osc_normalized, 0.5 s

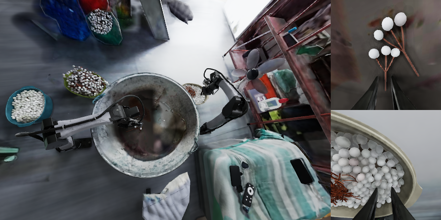R 333 -543 80, 0 0 -100, -6 -100 0, 24. L 113 124 103, -6 -3 -100, -94 34 4, 24. Camera 0 0 850, 24 -21 -95, -10 -98 19

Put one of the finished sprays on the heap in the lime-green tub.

[0.000, 0.000, 0.000, 0.000, 0.000, 0.000, 0.50, 0.001, -0.003, -0.006, 0.003, 0.001, 0.003, 1.00]
